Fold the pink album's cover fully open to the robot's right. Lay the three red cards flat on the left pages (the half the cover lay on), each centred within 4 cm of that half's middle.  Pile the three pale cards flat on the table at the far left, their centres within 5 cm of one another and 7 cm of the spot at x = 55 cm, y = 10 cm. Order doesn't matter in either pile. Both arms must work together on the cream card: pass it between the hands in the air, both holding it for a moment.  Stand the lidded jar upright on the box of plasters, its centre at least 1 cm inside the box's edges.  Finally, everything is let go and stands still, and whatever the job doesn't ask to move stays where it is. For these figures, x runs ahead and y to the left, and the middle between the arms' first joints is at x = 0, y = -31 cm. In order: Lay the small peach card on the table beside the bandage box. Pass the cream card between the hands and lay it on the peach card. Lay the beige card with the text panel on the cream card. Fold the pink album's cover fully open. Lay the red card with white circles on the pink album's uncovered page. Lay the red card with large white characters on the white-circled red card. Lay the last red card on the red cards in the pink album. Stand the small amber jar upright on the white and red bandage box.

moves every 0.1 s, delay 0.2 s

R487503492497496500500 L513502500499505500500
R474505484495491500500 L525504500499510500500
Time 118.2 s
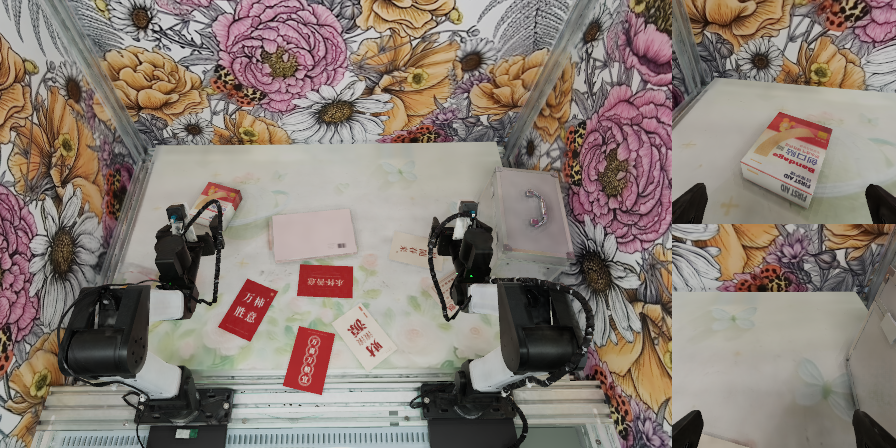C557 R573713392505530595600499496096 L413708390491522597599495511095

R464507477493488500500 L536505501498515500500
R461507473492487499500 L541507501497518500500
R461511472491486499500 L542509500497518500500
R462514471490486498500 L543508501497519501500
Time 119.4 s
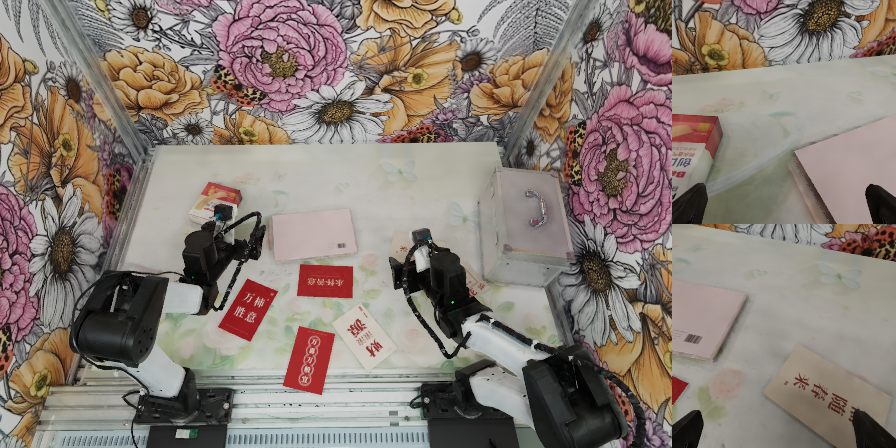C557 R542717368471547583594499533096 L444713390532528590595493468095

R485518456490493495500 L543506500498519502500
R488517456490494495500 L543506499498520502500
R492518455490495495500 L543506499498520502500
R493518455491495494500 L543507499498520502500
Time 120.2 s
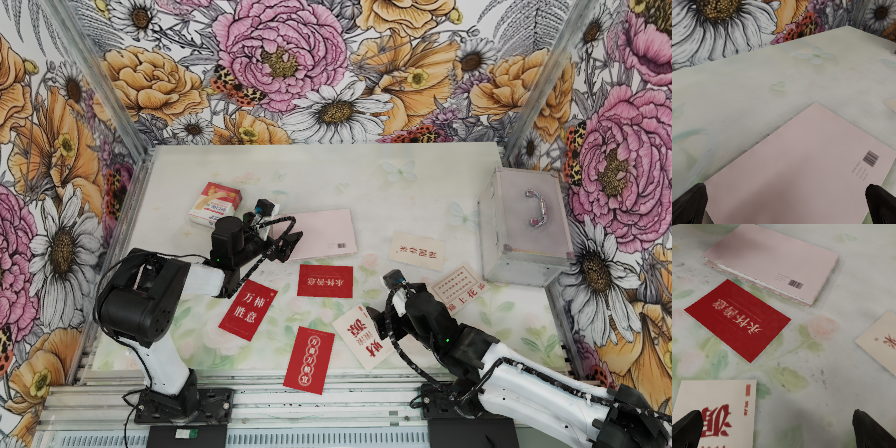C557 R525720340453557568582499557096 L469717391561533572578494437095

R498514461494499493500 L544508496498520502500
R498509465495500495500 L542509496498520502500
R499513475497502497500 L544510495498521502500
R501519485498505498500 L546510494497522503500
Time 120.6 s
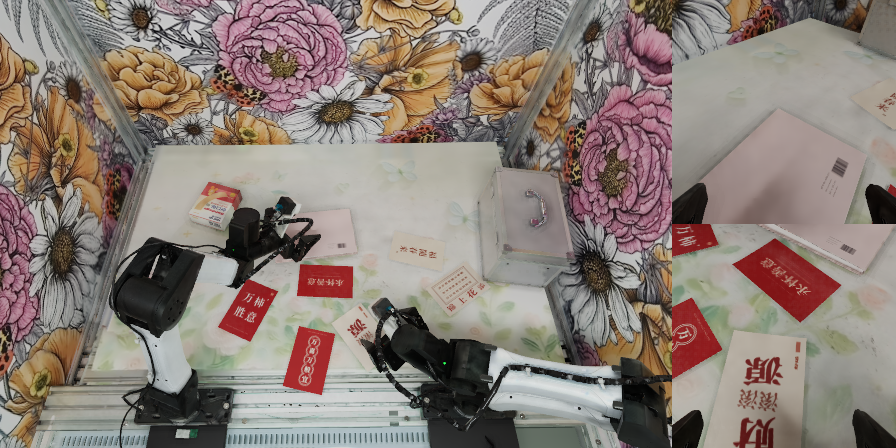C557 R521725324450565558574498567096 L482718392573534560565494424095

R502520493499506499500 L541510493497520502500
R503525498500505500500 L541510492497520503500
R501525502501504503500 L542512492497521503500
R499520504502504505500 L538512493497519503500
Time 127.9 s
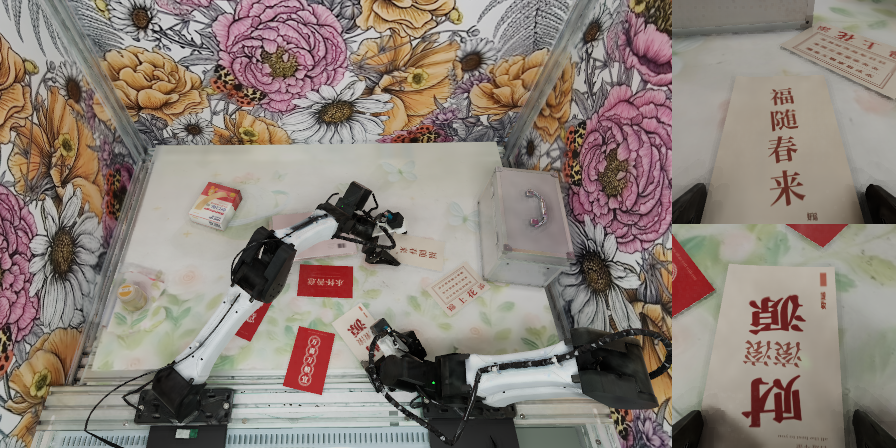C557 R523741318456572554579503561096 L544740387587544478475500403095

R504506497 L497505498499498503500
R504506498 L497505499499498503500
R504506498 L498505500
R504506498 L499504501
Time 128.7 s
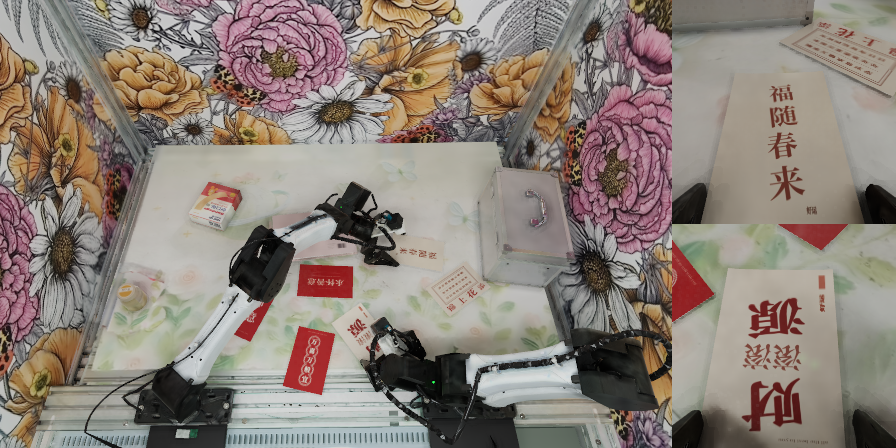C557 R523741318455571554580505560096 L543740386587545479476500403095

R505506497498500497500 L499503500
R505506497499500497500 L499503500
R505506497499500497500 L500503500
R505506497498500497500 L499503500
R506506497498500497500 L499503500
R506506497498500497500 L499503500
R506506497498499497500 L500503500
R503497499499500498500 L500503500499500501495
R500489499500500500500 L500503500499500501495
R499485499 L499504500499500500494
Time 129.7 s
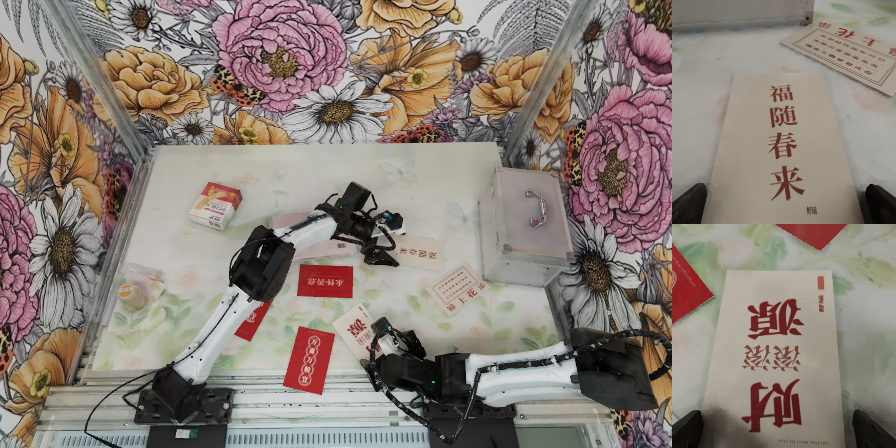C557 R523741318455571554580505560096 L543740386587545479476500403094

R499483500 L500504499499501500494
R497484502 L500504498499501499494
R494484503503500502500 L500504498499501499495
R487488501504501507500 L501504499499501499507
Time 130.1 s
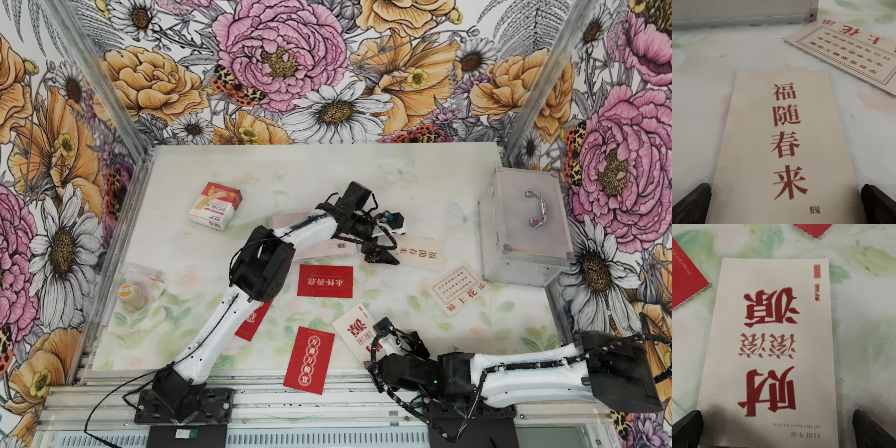C557 R525741317457574552580504560096 L543740387586547480477500403090

R481490499506502511500 L501504498
R483493501506502510500 L501497499500499499500
R489494505506504506500 L502490500501497498500
R492493506504504505500 L501480500501497498500
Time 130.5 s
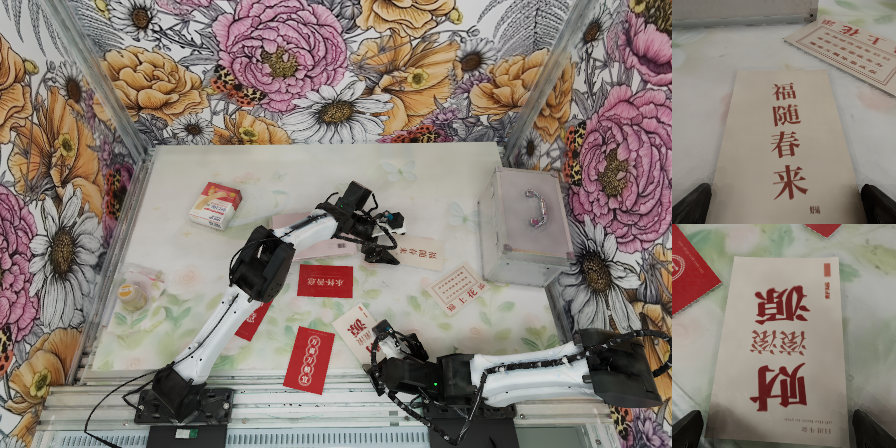C557 R523741315455573552579505561096 L543740387586547480478500403089

R495495505503502503500 L500469501
R497496503502501502500 L500454502
R498497502502501501500 L501440502
R498498502 L502433503503500498500
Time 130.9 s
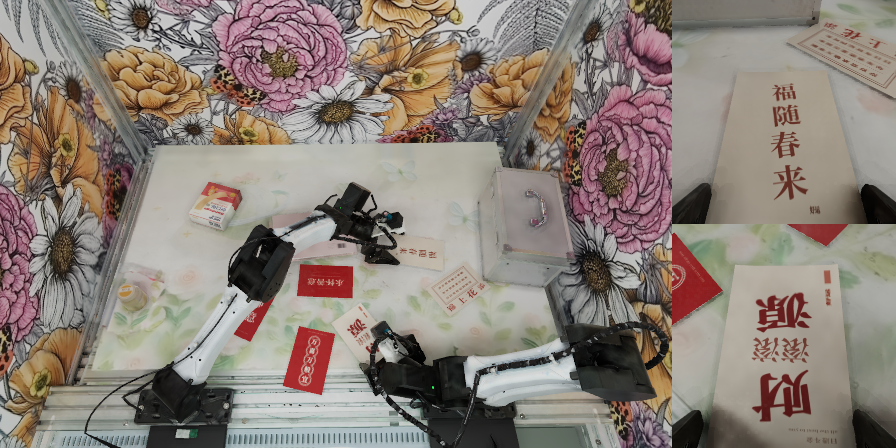C557 R522741316455571554580506560096 L543739387587546481480498402089

R500500502502501499500 L504421505506500496500
L506425506509501493500
R501501501501500498500 L506415507510501491500
R502501501 L507422507511501490500
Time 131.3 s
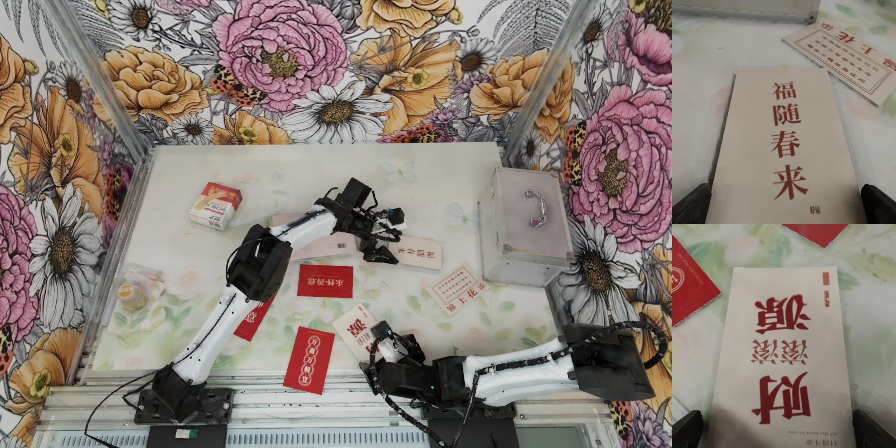C557 R522741317455570555581505559096 L541736385583551479482489402090

L507428508512501490500
R502502500501499497500 L507427507512502490500
R502503499500499497500 L494426510513499490500
R502503499500499497500 L494429510513499489500
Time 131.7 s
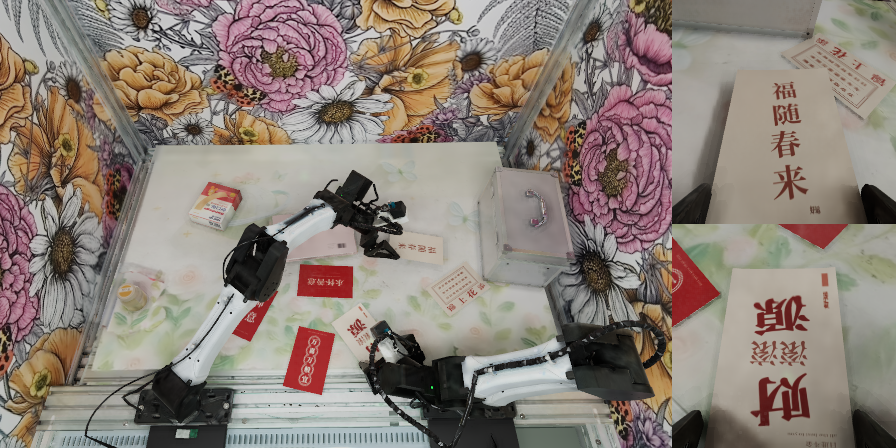C557 R522741317455570556581505559096 L541730385583552479483487402090

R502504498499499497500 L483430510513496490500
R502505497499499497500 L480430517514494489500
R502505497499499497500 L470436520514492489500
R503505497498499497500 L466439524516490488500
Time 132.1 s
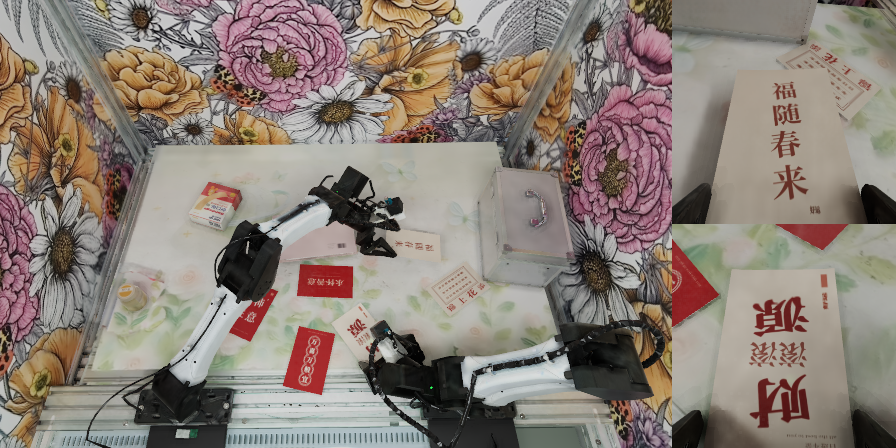C557 R522741317455570556581505558096 L537725384583553480486486402090

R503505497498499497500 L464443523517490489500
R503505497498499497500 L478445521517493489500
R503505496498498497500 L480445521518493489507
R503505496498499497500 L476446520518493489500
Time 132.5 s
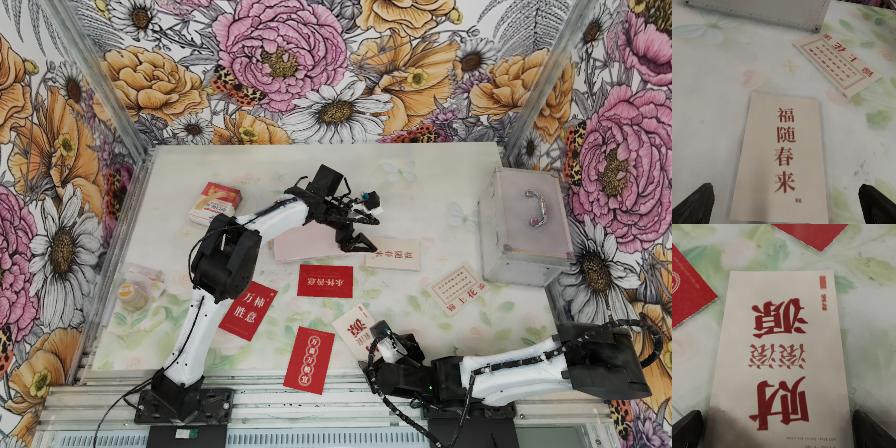C557 R522741317456569557581504558096 L523722387584554490498485401087

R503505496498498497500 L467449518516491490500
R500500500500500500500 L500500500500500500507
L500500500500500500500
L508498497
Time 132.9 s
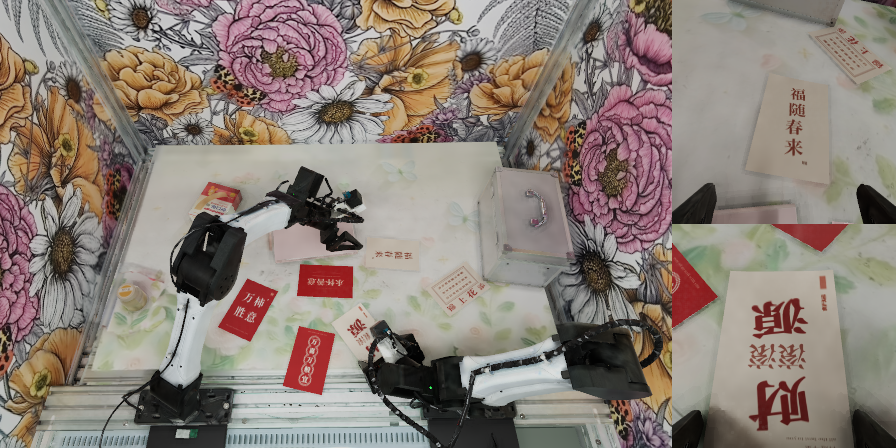C557 R522741317456569557581504558096 L513722389584554498507485401084

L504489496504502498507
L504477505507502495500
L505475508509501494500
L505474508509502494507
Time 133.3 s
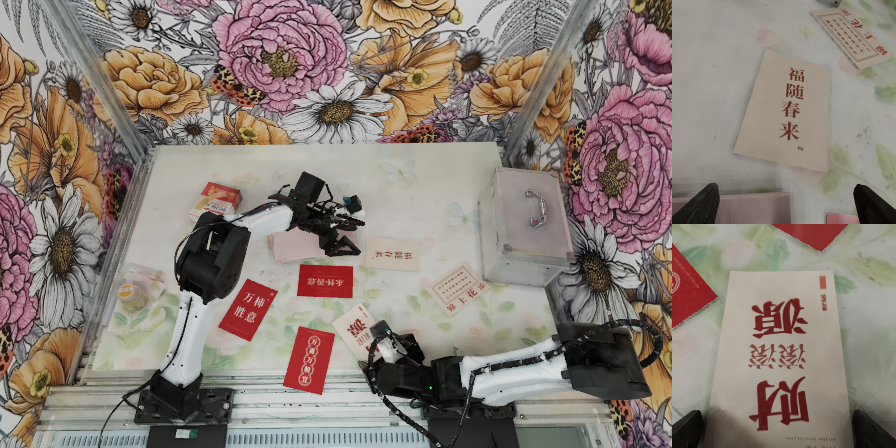C557 R522741317456569557581504558096 L513728386581558494508478403080

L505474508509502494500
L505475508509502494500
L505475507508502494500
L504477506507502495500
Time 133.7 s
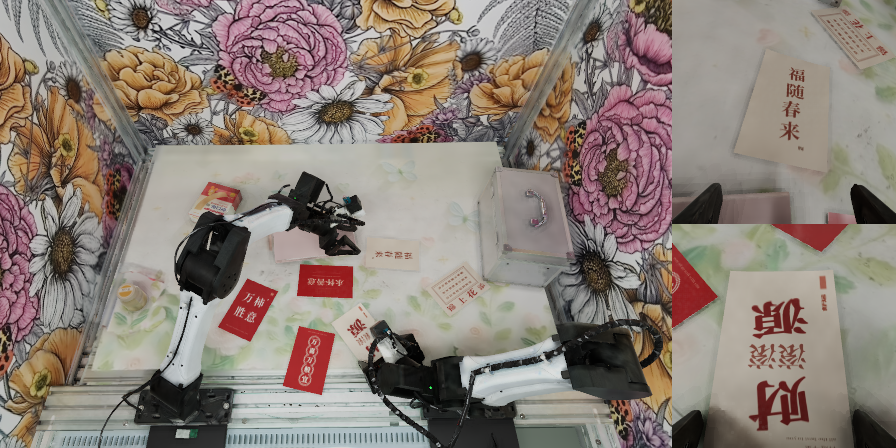C557 R522741317456569557581504558096 L513728386581558494508479403077

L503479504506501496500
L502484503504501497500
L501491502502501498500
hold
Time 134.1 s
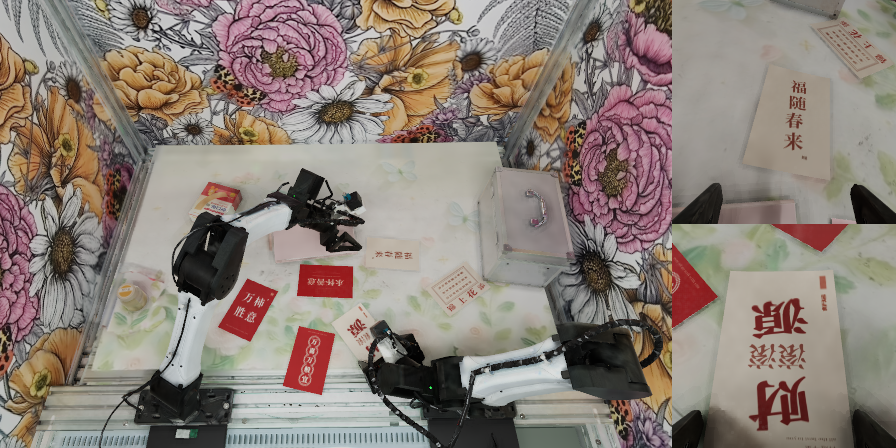C557 R522741317456569557581504558096 L514724388583555497507484402077

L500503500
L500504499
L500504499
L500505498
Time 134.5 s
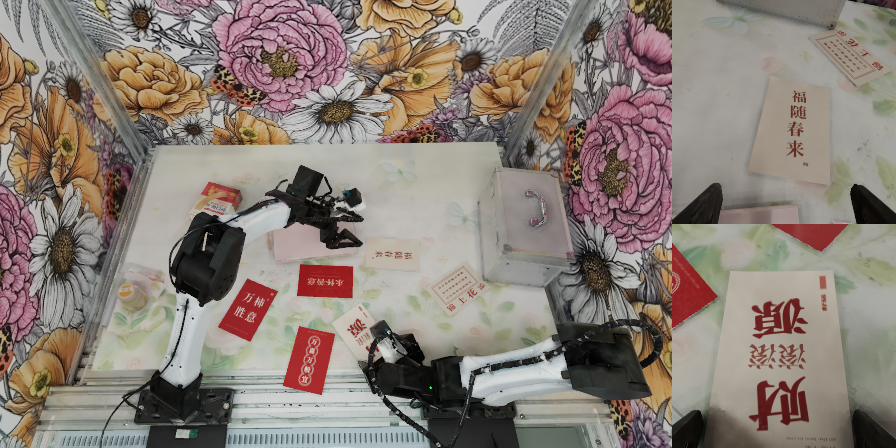C557 R522741317456569557581504558096 L514721389585553497506486401077

L500505498
L500505498
R500501499501499499500 L510507495500502506519
R500502499501499498500 L520508493502503510519
R500505499 L524517493503504513510
R500507499 L525534488502504516500
R501507498 L515550489499502516500
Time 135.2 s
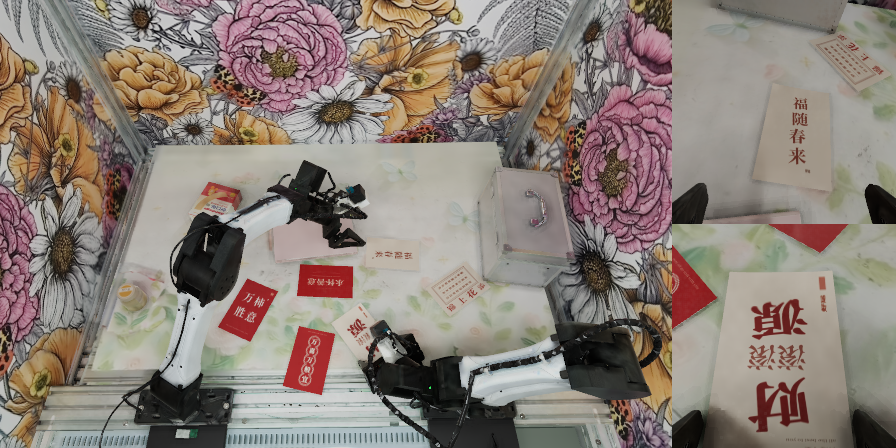C557 R522741318456569558582504558096 L517717389584555498504490401094

R502506497 L506554493498500515500
R503506496498498498500 L502547497499499512500
R503506496498498498500 L499533501500499509500
R503506495498498497500 L501525501501499507500
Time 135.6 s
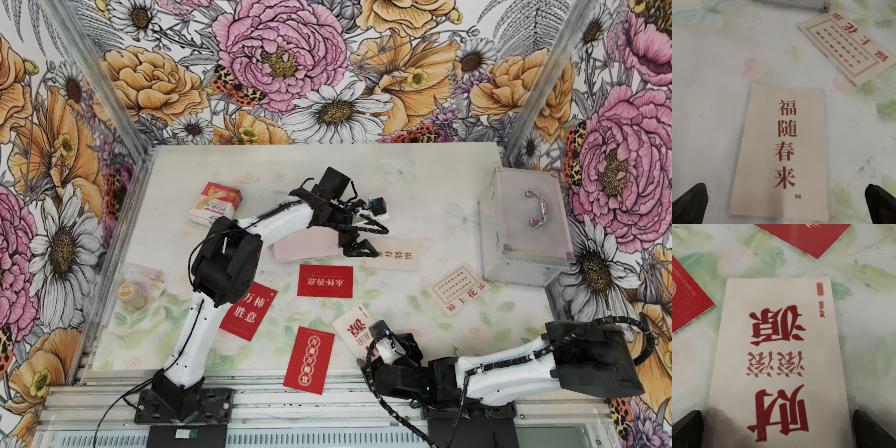C557 R521741319457567560582503557096 L525725385577563494499491400094

R503506495498498497500 L501523501501499506500
R503506495498498497500 L502526500501499506500
R503506495498498497500 L503528498500500506500
R503506496498498497500 L504529498500500506500
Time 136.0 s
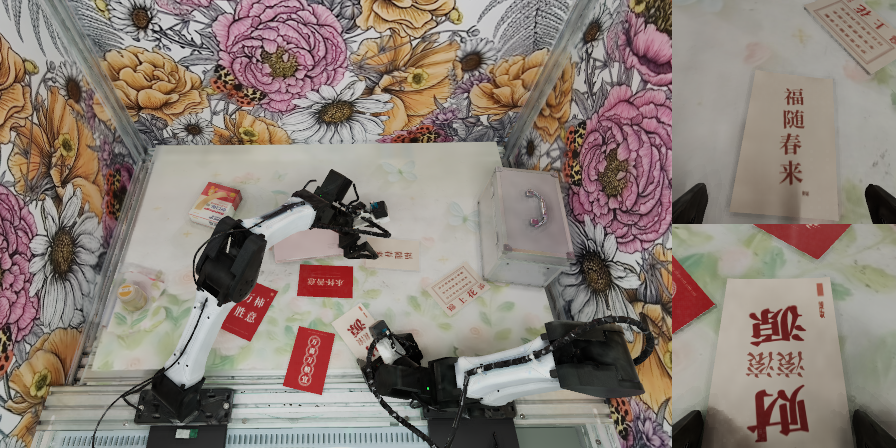C557 R521741319456567560582503557096 L525729386575566495501492400094

R503506496498498497500 L504527499501500506500
R503506495498498497500 L502525499501500505500
R503506495498498498500 L501522499501500505500
R503506495498498498500 L500519499500499504500
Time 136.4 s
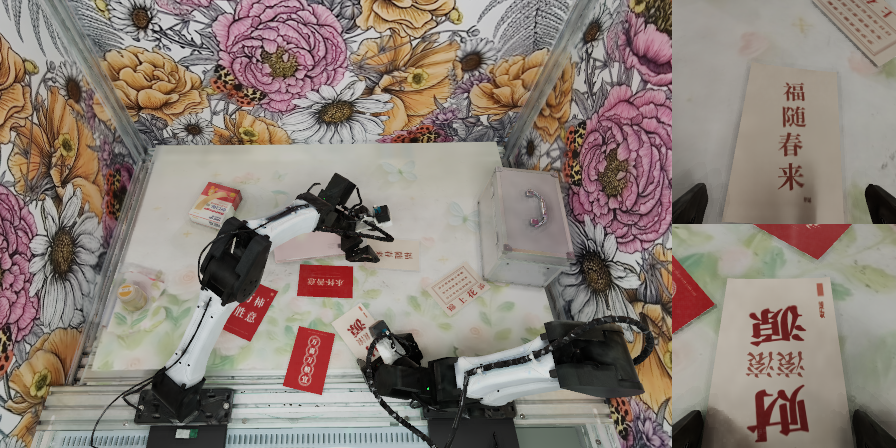C557 R521741319456567560582503557096 L526732385573568495500492400094

R503506496497498498500 L500518500500499504500
R503506496497498497500 L500517499500499504500
R503506495497498497500 L500517499500499504500
R502506494497498497500 L500515499500499503500
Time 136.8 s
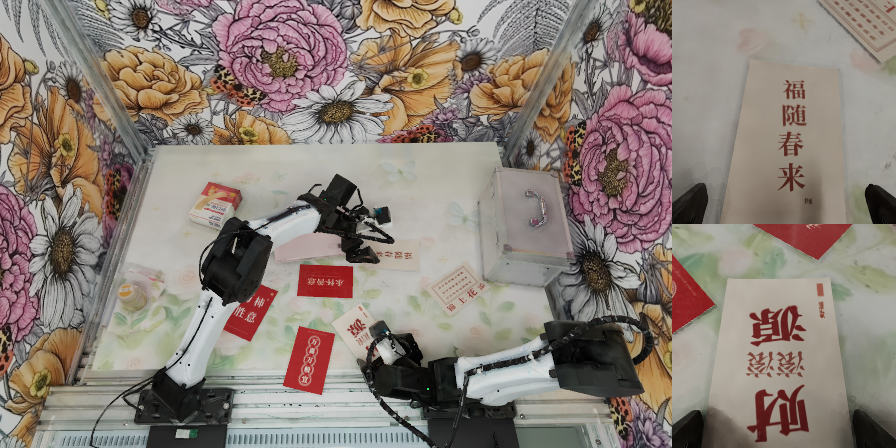C557 R521741319456567560582502557096 L526733385573569495500493400094

R502506494497498497500 L500510500
R503506495497498497500 L500505501
R503506496497498497500
R503506495497498497500
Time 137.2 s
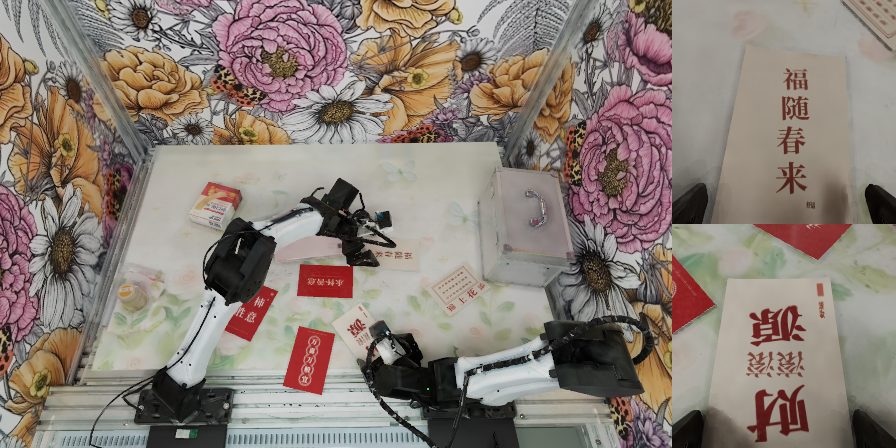C557 R521741319456567560582502557096 L526737385571571495501493400094

R503506495497498497500 L499501499
R502506495497498497500 L499502498
R503506495497498497500 L499502498
R502506495497498497500 L499502498
